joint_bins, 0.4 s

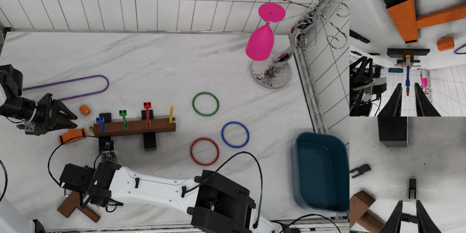R joints 73 129 102 -55 14 68, 171 129 31, 27 5 -96, 9 -100 -3, 26. L joints 11 109 76 -67 46 -80, 331 247 107, 3 -73 -68, 100 8 -4, 23. Camera 0 11 849, 42 -7 -90, -3 -100 6

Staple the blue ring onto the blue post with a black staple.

128 128 128 128 128 128 76 128 128 128 128 128 128 65
